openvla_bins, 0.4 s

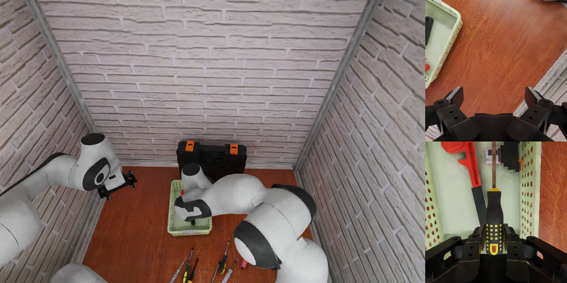R -81 329 1118, 0 68 74, 100 0 0, 24. L -382 216 950, -2 69 72, -83 39 -40, 85. Camera 1157, 1 -69 -73

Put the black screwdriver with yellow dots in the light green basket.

130 138 145 128 125 126 0 128 128 128 128 128 128 255
